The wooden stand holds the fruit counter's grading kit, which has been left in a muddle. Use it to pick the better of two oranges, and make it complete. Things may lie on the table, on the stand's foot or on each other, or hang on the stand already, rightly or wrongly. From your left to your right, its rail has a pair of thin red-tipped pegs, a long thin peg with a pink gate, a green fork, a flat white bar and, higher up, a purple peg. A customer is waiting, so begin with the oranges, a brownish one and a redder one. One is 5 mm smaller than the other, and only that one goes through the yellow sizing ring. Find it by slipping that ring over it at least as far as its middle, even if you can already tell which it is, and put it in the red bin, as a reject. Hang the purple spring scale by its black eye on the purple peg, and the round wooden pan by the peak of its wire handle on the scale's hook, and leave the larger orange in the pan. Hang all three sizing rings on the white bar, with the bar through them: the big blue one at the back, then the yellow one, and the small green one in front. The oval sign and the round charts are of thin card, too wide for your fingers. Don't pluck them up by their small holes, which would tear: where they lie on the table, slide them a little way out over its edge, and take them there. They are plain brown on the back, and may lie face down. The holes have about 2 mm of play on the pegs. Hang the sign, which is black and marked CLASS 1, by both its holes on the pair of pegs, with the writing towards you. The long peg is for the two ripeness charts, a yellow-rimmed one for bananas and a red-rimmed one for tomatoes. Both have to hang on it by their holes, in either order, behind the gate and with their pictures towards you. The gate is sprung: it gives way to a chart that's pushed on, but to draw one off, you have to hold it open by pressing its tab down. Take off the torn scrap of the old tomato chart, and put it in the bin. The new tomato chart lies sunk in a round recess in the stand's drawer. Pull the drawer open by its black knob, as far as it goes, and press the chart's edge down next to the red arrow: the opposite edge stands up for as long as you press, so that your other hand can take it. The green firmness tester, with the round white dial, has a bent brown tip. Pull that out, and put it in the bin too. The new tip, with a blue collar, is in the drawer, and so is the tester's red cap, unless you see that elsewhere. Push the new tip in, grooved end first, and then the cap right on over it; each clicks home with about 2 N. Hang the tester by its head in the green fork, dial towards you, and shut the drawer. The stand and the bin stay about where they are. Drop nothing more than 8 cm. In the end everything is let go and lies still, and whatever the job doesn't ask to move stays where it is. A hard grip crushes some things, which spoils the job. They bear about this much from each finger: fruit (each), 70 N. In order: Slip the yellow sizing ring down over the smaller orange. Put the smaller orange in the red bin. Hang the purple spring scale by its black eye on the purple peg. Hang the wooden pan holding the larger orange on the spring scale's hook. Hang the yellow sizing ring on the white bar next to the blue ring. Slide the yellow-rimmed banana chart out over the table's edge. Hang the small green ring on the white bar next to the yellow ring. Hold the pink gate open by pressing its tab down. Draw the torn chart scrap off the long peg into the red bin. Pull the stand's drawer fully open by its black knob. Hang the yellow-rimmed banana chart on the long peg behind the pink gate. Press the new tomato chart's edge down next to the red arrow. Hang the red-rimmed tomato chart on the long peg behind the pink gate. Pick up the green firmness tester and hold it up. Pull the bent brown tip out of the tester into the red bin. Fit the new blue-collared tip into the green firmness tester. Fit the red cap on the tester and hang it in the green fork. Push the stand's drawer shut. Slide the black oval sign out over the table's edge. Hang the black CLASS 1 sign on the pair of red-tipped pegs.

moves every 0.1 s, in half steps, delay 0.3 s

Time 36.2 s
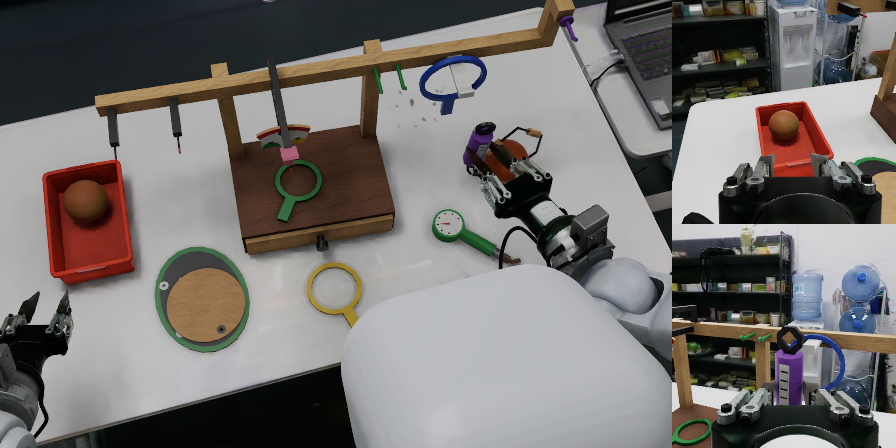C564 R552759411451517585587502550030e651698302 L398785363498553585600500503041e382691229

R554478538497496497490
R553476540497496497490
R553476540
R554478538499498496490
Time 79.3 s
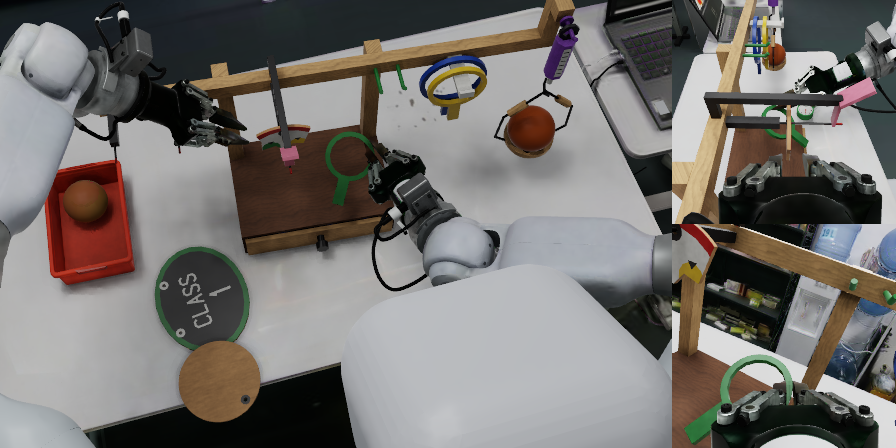C564 R514783427462537585582472549008e621717342 L469754410570571510519496402023e408680315

R567456491536496497493
R567456491536496497493
R567456491536496497493e531498461
R568454494536498497493e529500462
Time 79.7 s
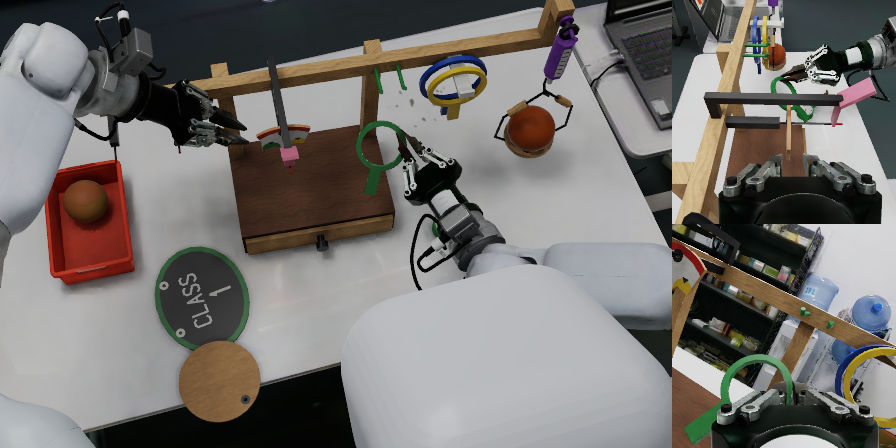C564 R524774426459515590580460544008e629715335 L469754410570571510519496402023e408680315

R569454496537498500493
R568450496537496500493
R569454496536496497493
R567454498536498497493
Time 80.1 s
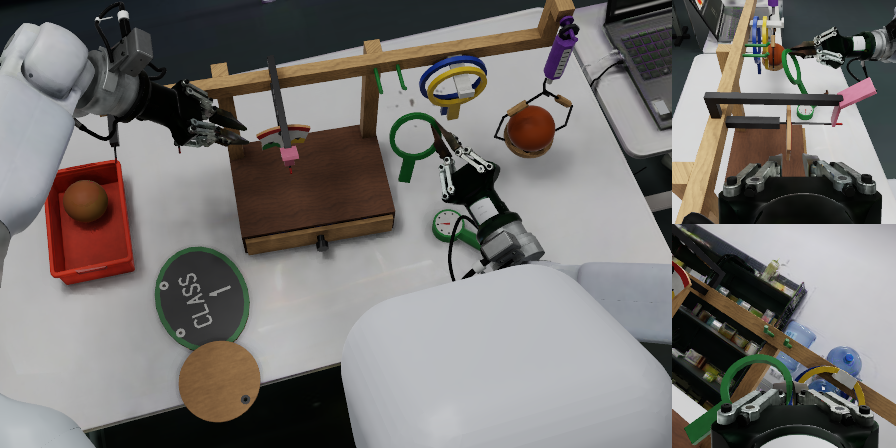C564 R538762423455488588578447532008e635714328 L469754410570571510519496402023e408680315

R556462507532498496493
R545468517526498497493
R528476533519500499493
R511484542512500501493e488524507
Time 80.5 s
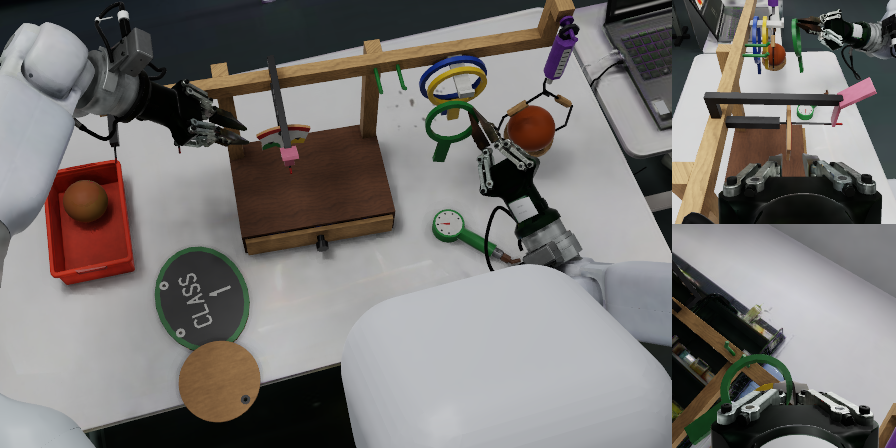C564 R549753422452468582577440521008e638713325 L469754410570571510519496402023e408680315

R497492543e485526508
R498498539
R495502528
R495504519
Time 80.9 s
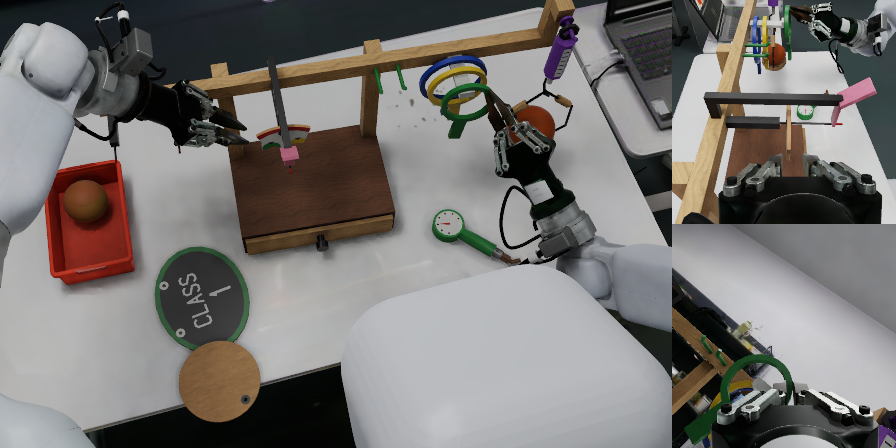C564 R554749428450457576576436514008e636716326 L469754410570571510519496402023e408680315

R496508515
R496510514
R498504508
R499504504
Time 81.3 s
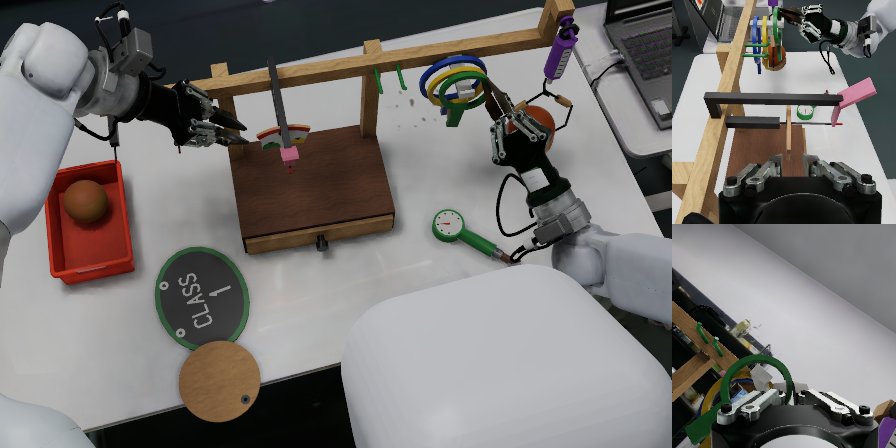C564 R554751433451457576576436513008e633719328 L469754410570571510519496402023e408680315

R499508502
R500512500e498516493
R500512500e498518491
R500506500
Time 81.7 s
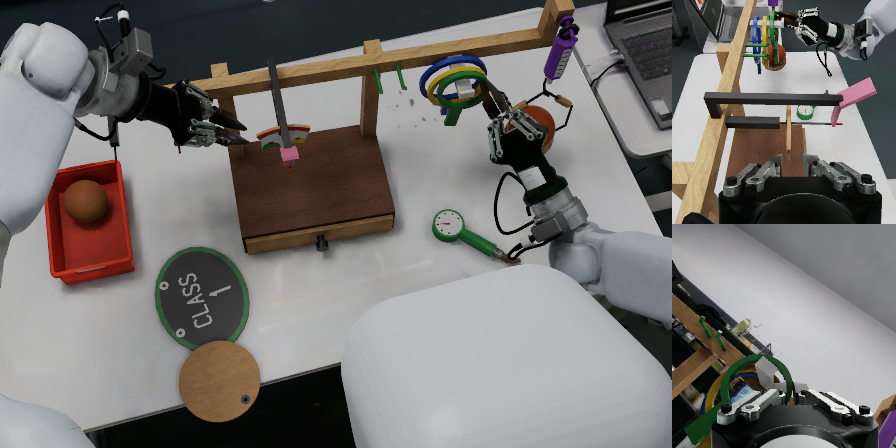C564 R554753435451457576576436513008e632721329 L469754410570571510519496402023e408680315

hold
hold
hold
hold
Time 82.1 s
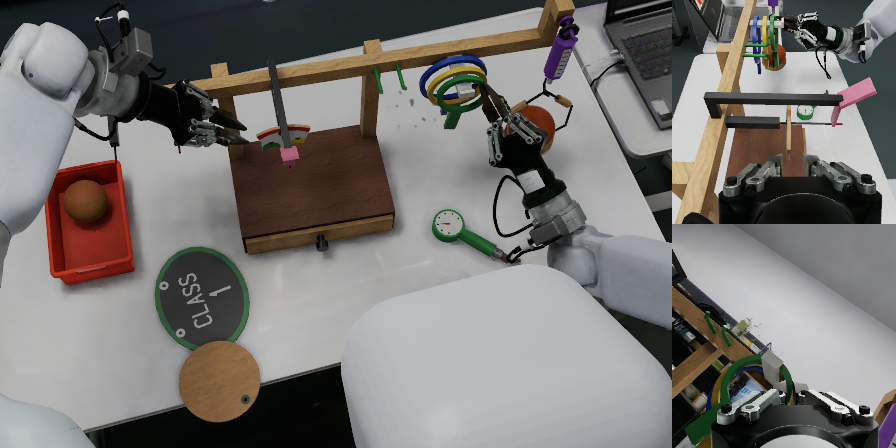C564 R554755435451457576576436513008e631723328 L469754410570571510519496402023e408680315

hold
hold
hold
R498500499500500500514
R498500499500500500512
R500500500500500500509
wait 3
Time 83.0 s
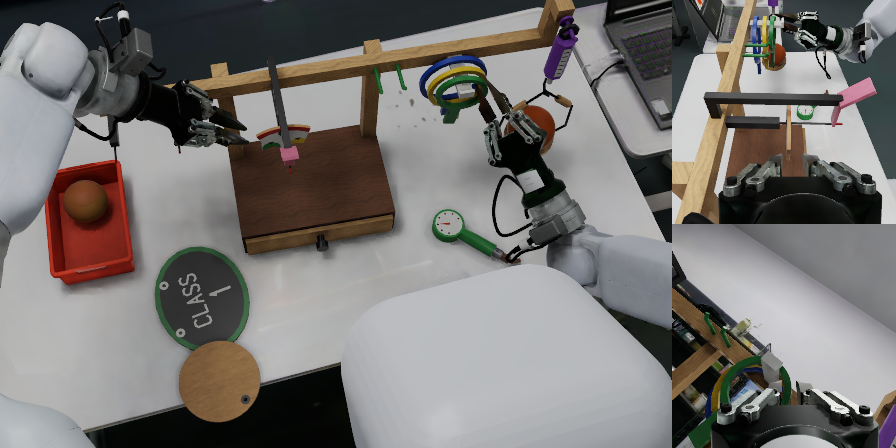C564 R553755435451456575576436513017e631723328 L469754410570571510519496402023e408680315

hold
R504502495
R507506491
R514510479
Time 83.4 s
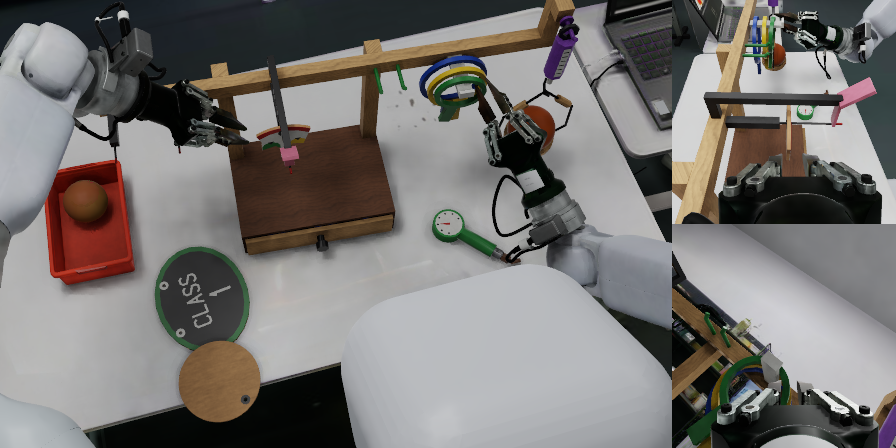C564 R553755435451456575576436513018e631723328 L469754410570571510519496402023e408680315

R521512468
R517508459
R508500455
R485478463496498501500e527486470
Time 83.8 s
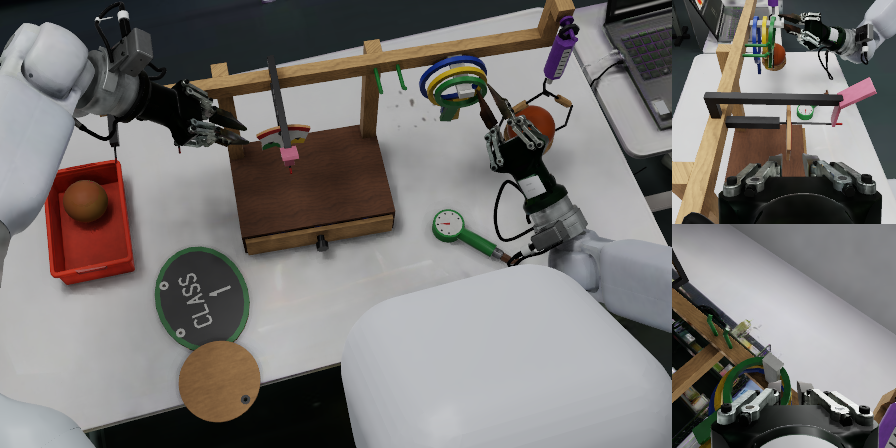C564 R555756432451456575576436513018e632723327 L469754410570571510519496402023e408680315

R465460470492498500500e526480472
R442430484491498502494
R424418491491494504494
R416406496493494504492
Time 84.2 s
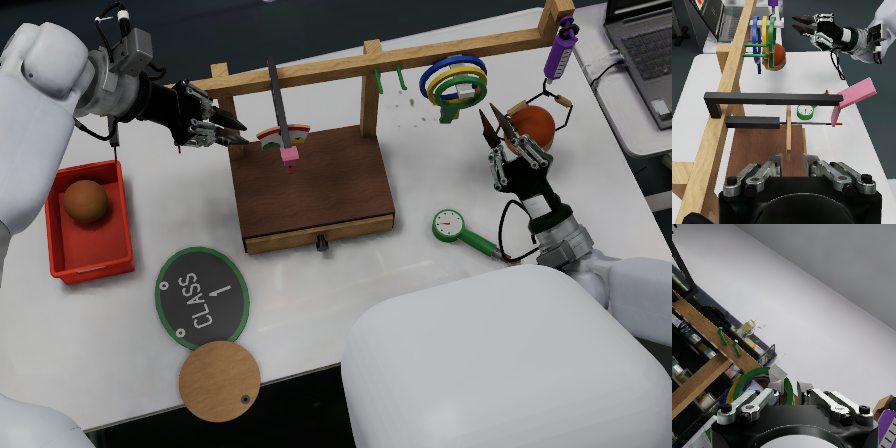C564 R553755424450459576575436515018e636721323 L469754410570571510519496402023e408680315

R418408496491494504495
R416408496491494504495
R417406494491494502500
R420422488487496501500e496498505
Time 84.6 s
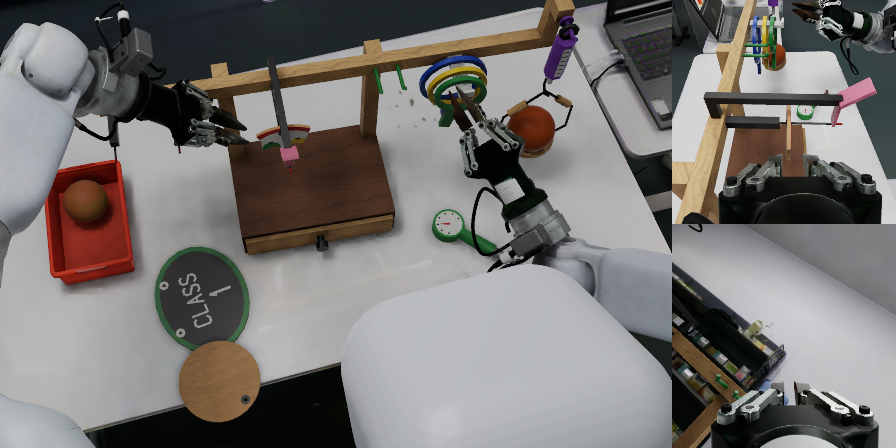C564 R539740423448464578575438522010e639716322 L469754410570571510519496402023e408680315

R426436482485496500500e496504505
R433466473478496496496
R439484467473498493500
R443496459472498490500
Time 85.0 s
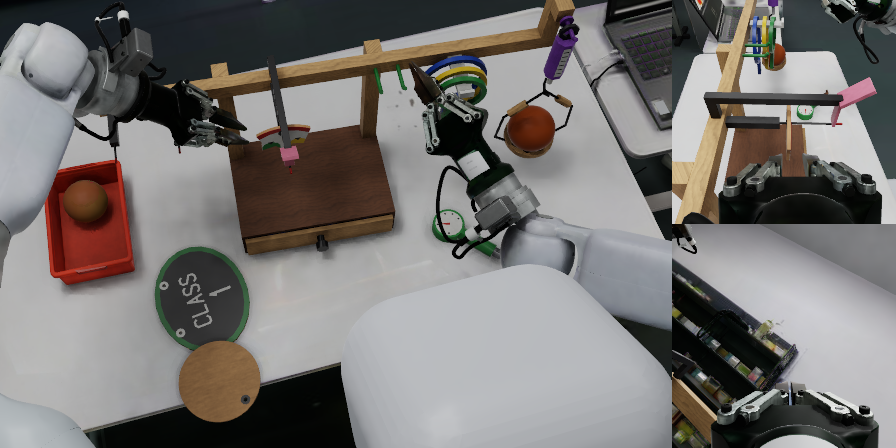C564 R523725422446472580575440529003e638713324 L469754410570571510519496402023e408680315

R444502456470498490500
R446506456470498490500
R444504456470498490500
R446506456470500490500
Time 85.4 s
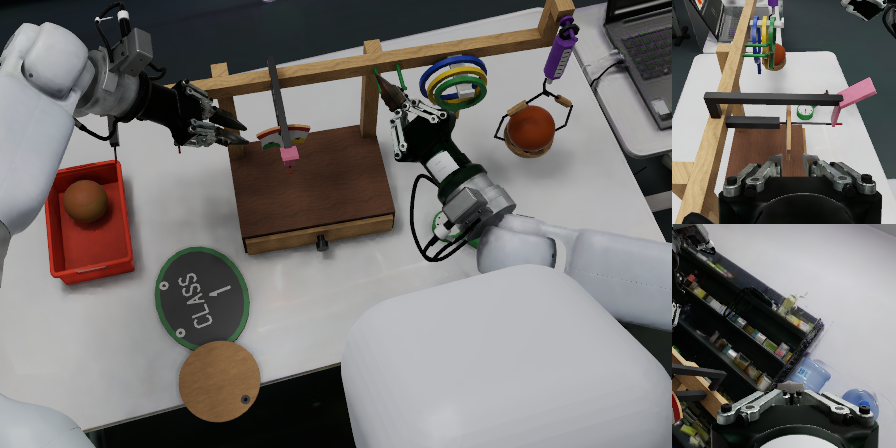C564 R512725416445494583571443542000e637713326 L469754410570571510519496402023e408680315

R447500459470500490500
R447502459470498490500
R448500463472498490500
R467494478485500496500
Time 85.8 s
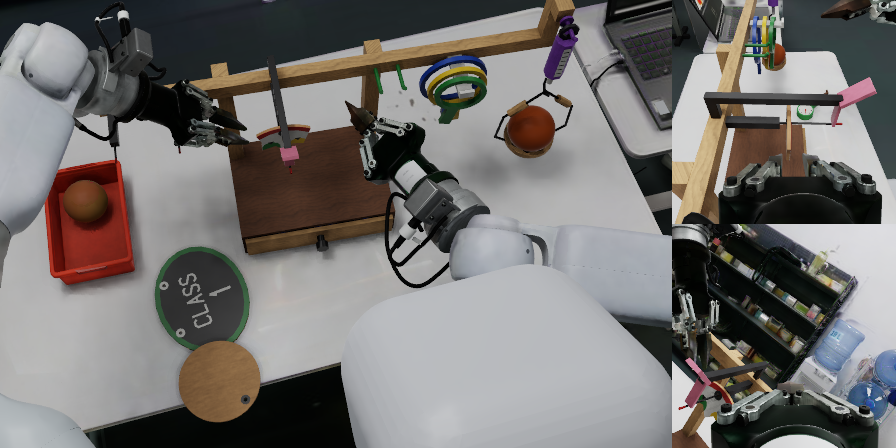C564 R502730408446520582566449555000e631714333 L469754410570571510519496402023e408680315

R473494484489500495500
R475512479479500492500e465428544
R470500481484500491500e461428543
R485496494493502494500
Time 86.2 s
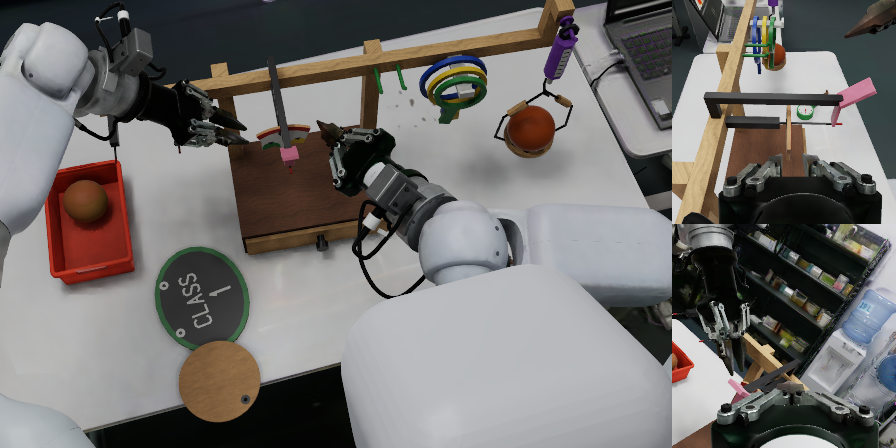C564 R493731401448537577563456564000e622710343 L469754410570571510519496402023e408680315

R485500494495500496500
R488506492491500495500e481460516
R486500492491500495500e479448517
R490498497495502496500
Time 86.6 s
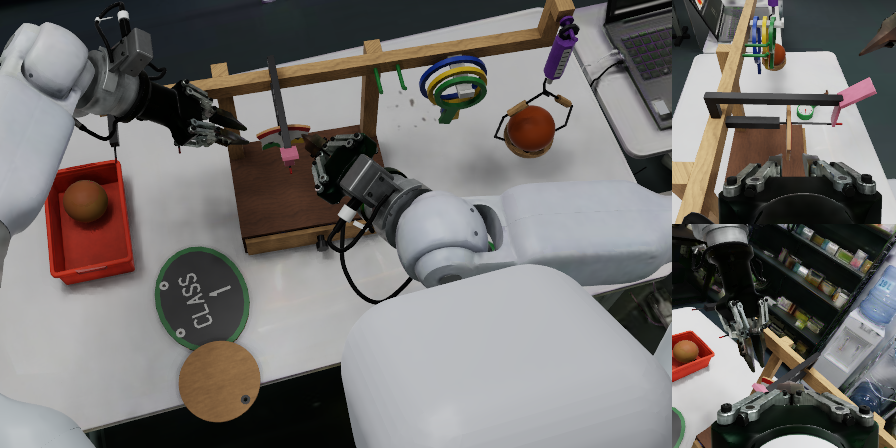C564 R488733397450548572561461569000e616700349 L469754410570571510519496402023e408680315

R491502495495502496500
R489504493493500496500e483456510
R489500495493500496500e483444508
R496498501
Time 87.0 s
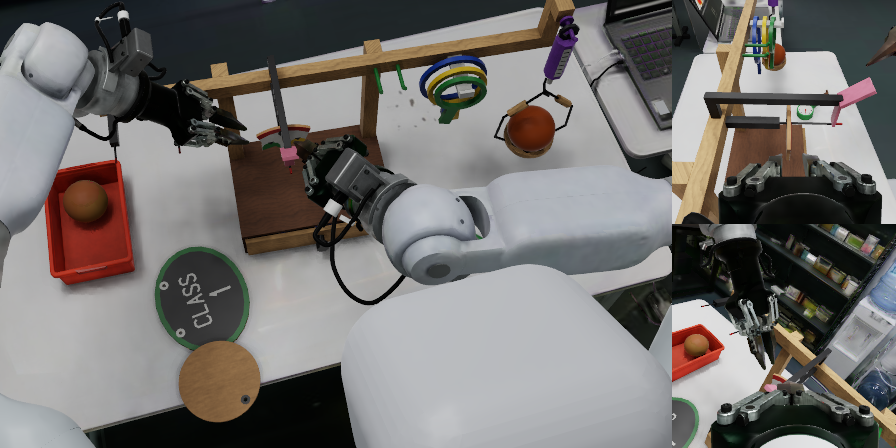C564 R486734395451553569560464571000e613693352 L469754410570571510519496402023e408680315

hold
Re501484498
Re501484498
hold
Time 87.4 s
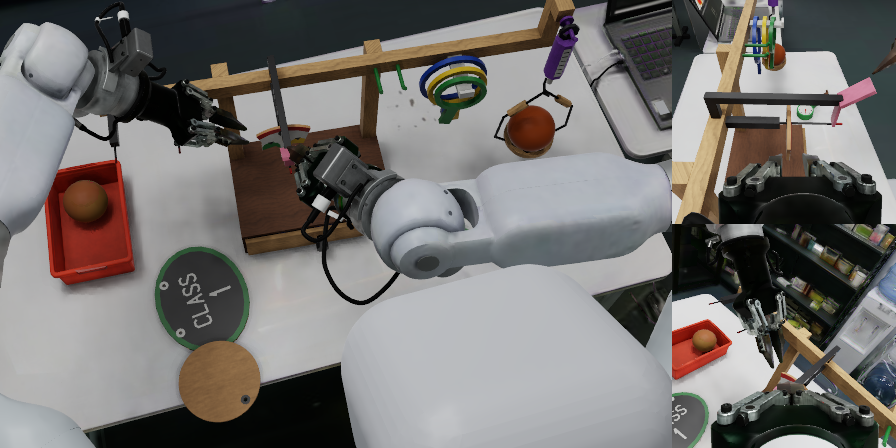C564 R484734394452557567559465573000e610687354 L469754410570571510519496402023e408680315

hold
hold
R501506498 L505504504500502500500
R501510498 L513506506
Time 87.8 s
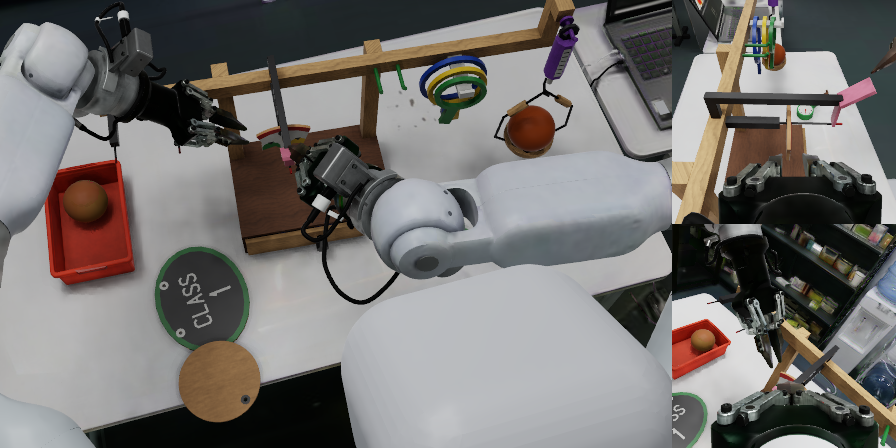C564 R484734394452557567560465572000e610685354 L469754410570571510519496402023e408680315

R501520498e496474499 L523516506501504502500
R499530496e494468498 L529524508
R503520497 L521518506
R501520496 L514514504
R501520496e494478500 L509510505
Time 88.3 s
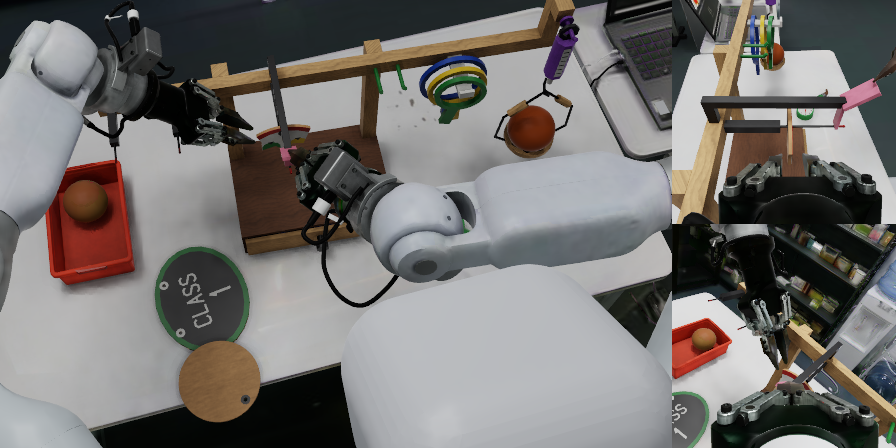C564 R484737394452557567560466572000e609684354 L472756411569571510517496402023e410680316

R502526494e492474500 L512512501
R503518497 L510512501
R501516496 L510510501
R499516496 L510508501
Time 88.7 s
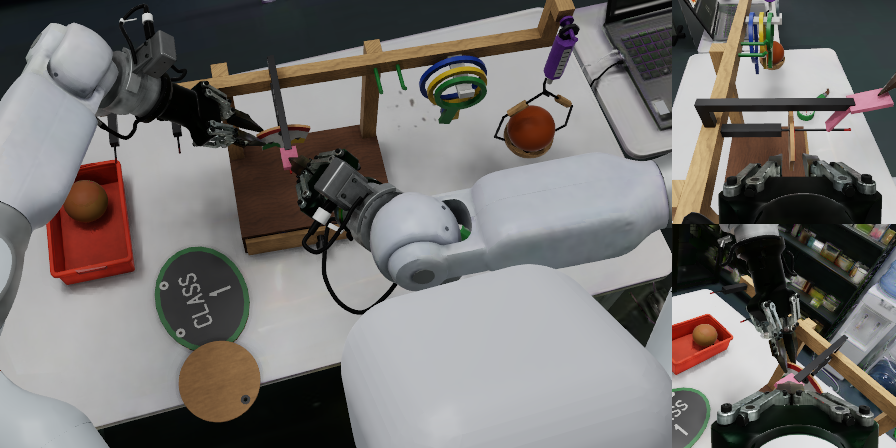C564 R484741394452557567560466572000e608681354 L475758412569572509517497402023e412681318

R501518496e492482500 L510508503
R501518496e492476500 L510508501
R502510499 L506506502500502500478
R501504498 L502502501500502500478
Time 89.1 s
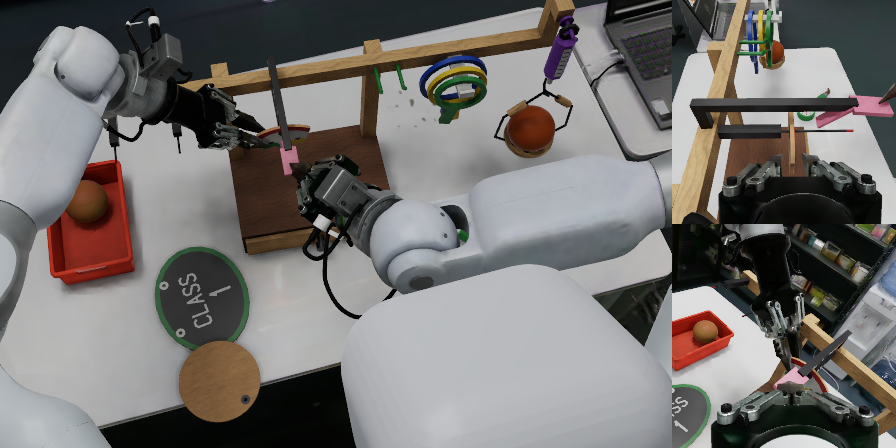C564 R484744393452557567560465572000e607680354 L477760412569572509517497402023e412682318

L502502501500500500486
hold
hold
hold
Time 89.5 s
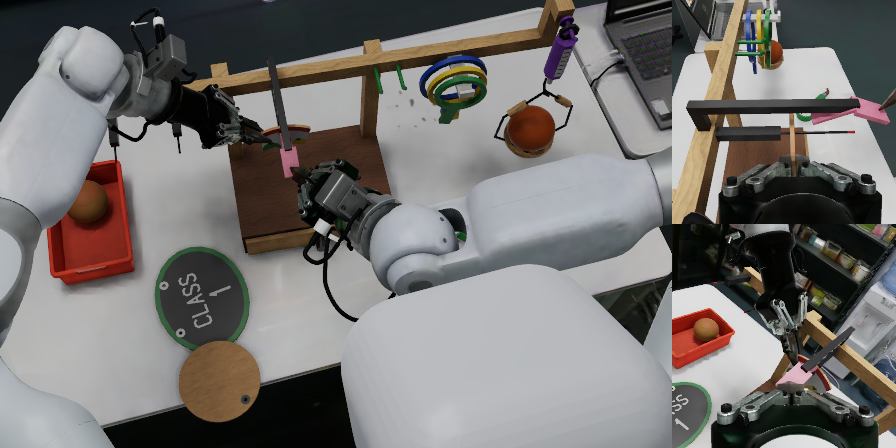C564 R484746393452557567560465572000e606677354 L478761412569572509516497401004e413683319

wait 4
L501500498
L499500496
L501498490
L502498486
L501498488
L501498488
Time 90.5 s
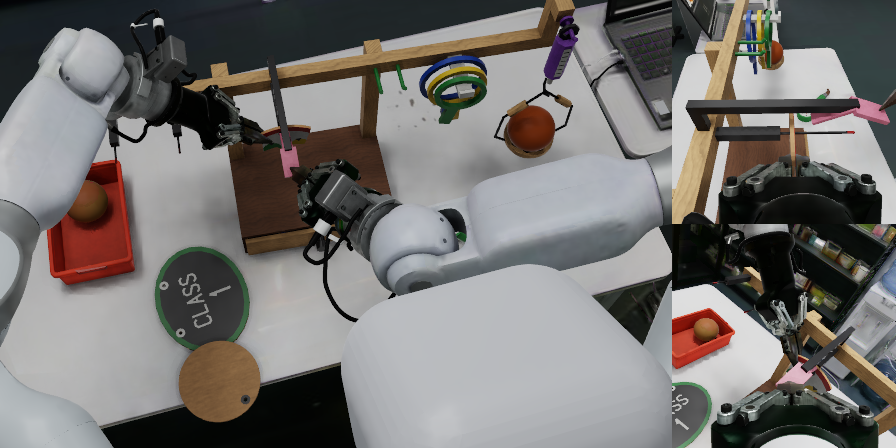C564 R484746393452557567560465572000e606677354 L478761412569571509517497401005e412683319

L502498486
L502498484
L502498484
L502498484
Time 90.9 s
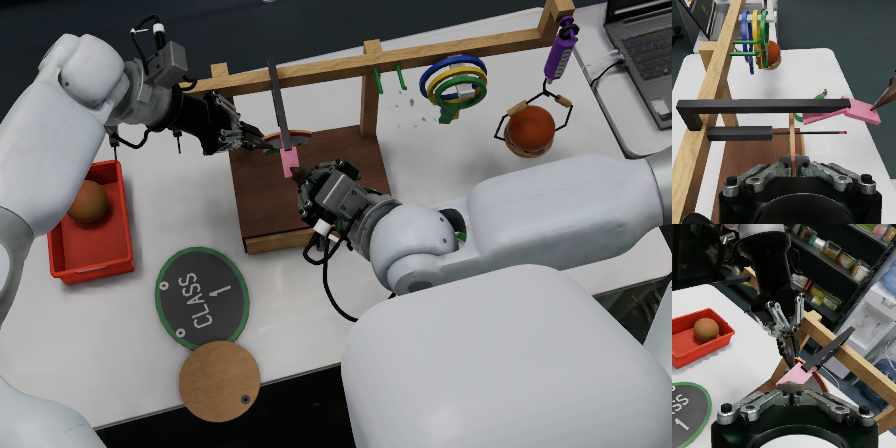C564 R484746393452557567560465572000e606677354 L478761410569571509517496401005e410682317

L502498486
L502500486
L500500484
L500498485
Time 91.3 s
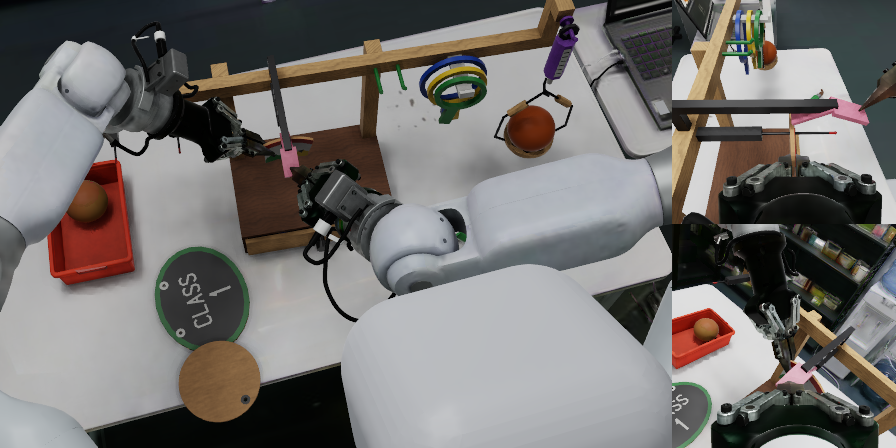C564 R484746393452557567560465572000e606677354 L479761407569571509517496401005e408681315

L502498486
L502498486
L502498486
L502500486
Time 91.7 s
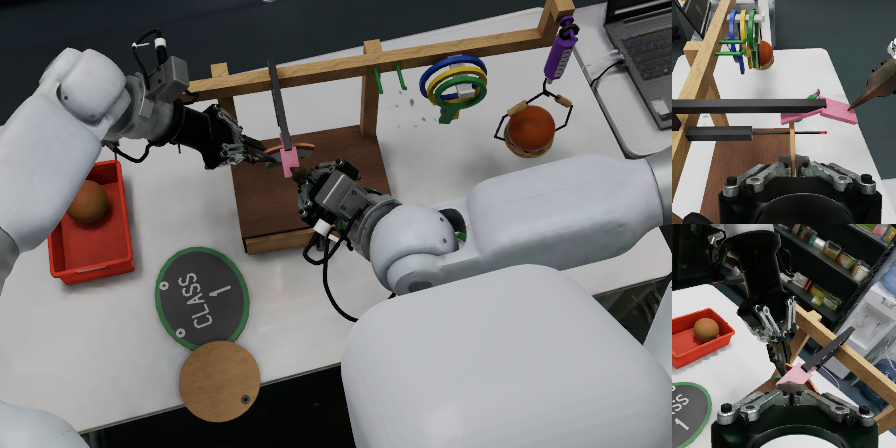C564 R484746393452557567560465572000e606677354 L479761404570571509517496401005e407680313

L502500484
L502500484
L502498484
L500498484
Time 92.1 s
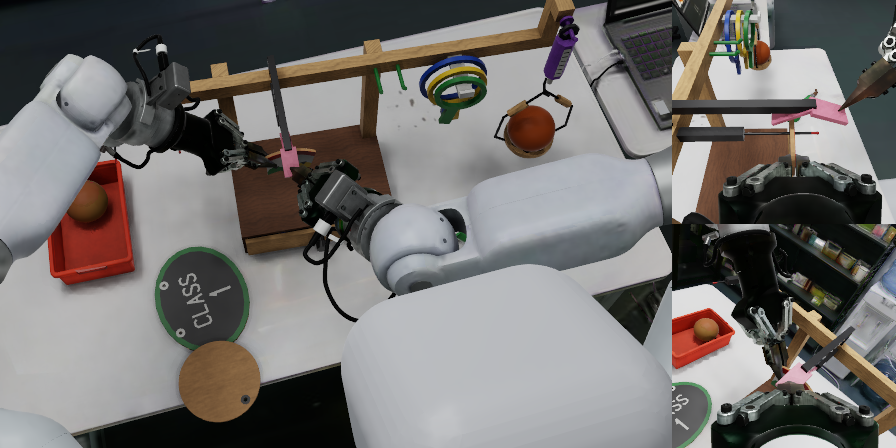C564 R484746393452557567560465572000e606677354 L480761402569571509517497401005e405679311

L500500484
L502500486
L502498486
L502498486
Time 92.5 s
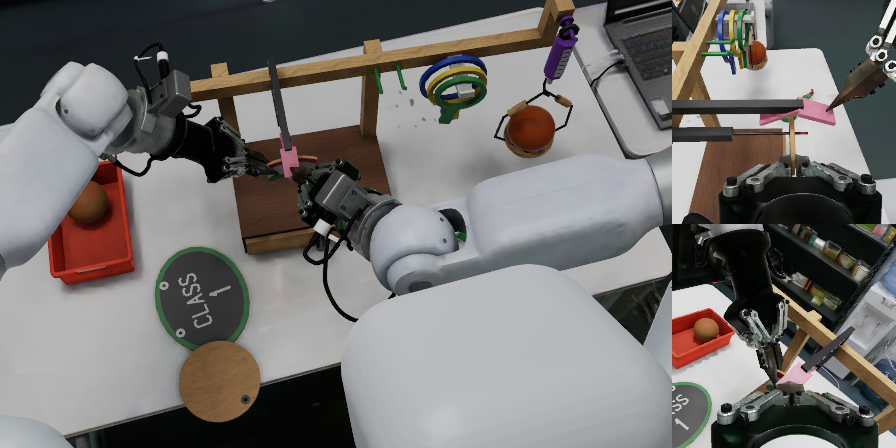C564 R484746393452557567560465572000e606677354 L480761399569571509517496401005e403679309

L502500486
L502500484
L500500484
L503500482
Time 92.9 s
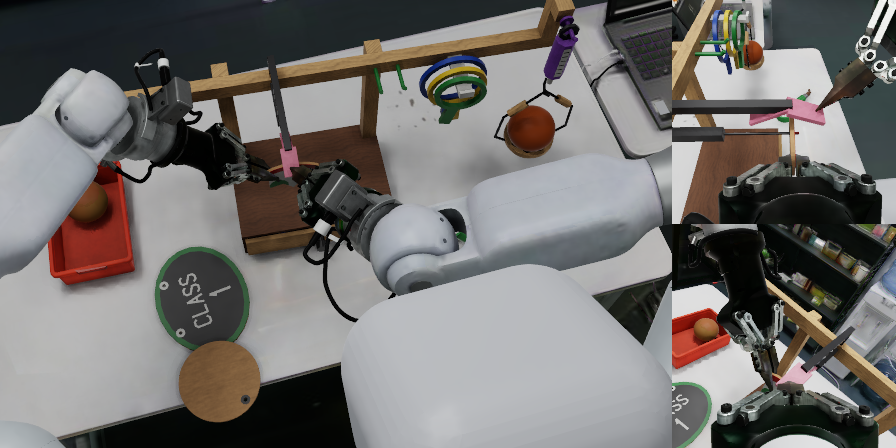C564 R484746393452557567560465572000e606677354 L481761396569571509517496401005e402678308

L502500484
L501498490
L497494495e492506492
L497494497e492506492
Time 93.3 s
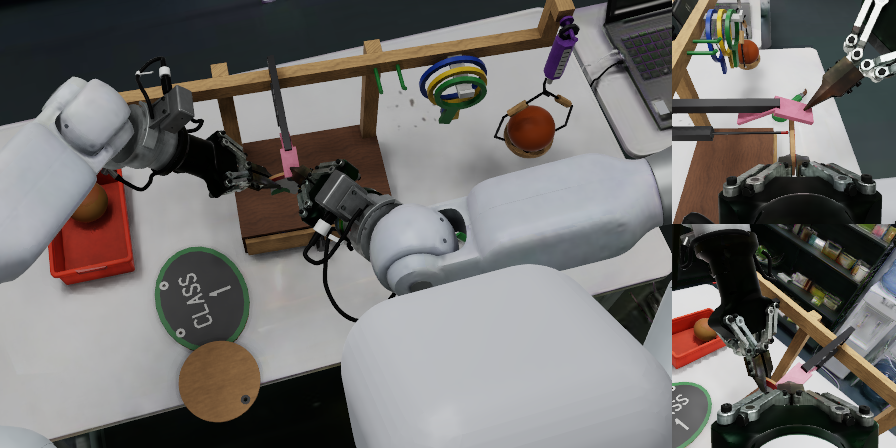C564 R484746393452557567560465572000e606677354 L481762393569571509516496401005e400678306

L502494499
hold
hold
L499496502
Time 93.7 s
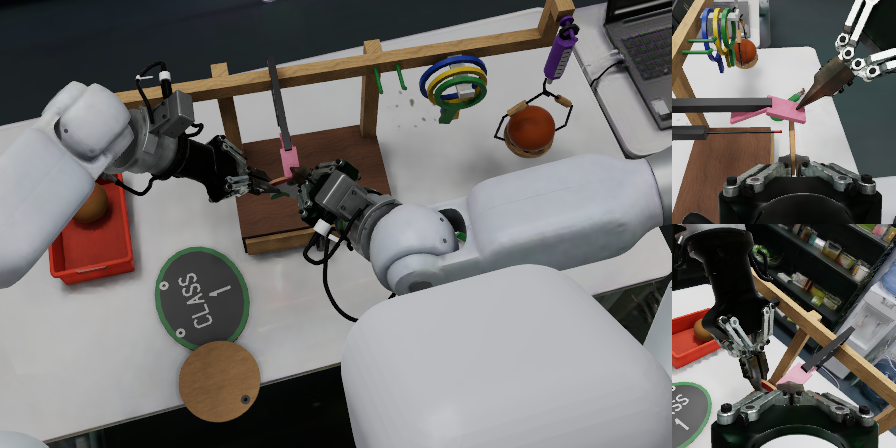C564 R484746393452557567560465572000e606677354 L481761392569572509516496401005e399678305

L499496502
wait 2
L495502496
L489508493
R500498500 L476518489501496498496
R500496500 L466526487502492499496
R499486502e499474496 L454536487503484497496
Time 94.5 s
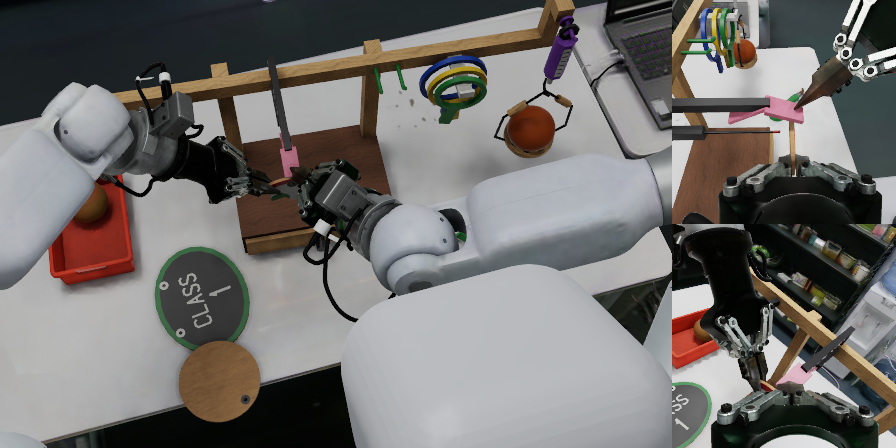C564 R484746393452557567560465572000e606677354 L481761392569572509516496401005e399678304

R501476504e500468492 L451536489504480495496
R498460508 L446538491504476495496
R500452508 L450538494504476495496
R503446505 L450538494504476493496e469536448
